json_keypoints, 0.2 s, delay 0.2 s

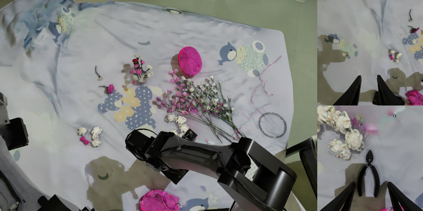R 183 -24 21, 18 -19 -97, -74 -67 0, 74. L 239 383 202, 34 9 -94, 25 -97 0, 36. Camera -27 33 886, 43 -3 -90, -8 -100 0
{"right": {"points": [161.5, -1.4, 137.0, 217.3, 7.4, 21.2, 147.9, -55.7, 21.0]}, "left": {"points": [197.9, 373.1, 314.2, 246.1, 356.1, 202.0, 232.1, 410.7, 201.9]}}

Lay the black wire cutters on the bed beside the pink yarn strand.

{"right": {"points": [167.5, 0.5, 128.1, 217.2, 5.2, 12.0, 159.2, -48.6, 12.0]}, "left": {"points": [197.8, 373.0, 314.1, 246.1, 355.9, 202.0, 232.0, 410.9, 201.9]}}
